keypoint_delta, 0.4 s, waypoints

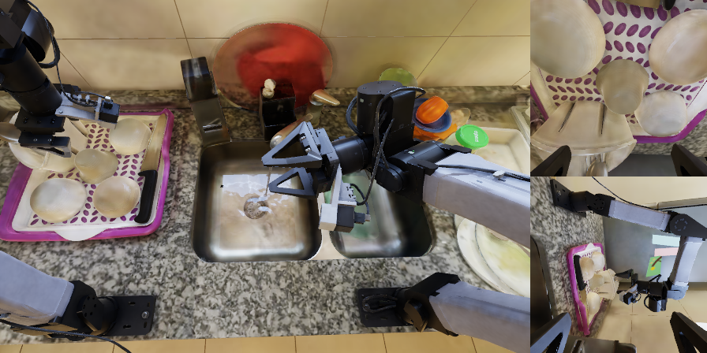R 19 340 157, -96 11 -25, -12 -99 5, 92. L -404 412 284, -21 98 -4, 15 -1 -99, 91. Camera 710, 1 91 42, 100 -1 0

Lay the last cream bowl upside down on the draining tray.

R500500500499496500501504500 L500499499502500494500500503
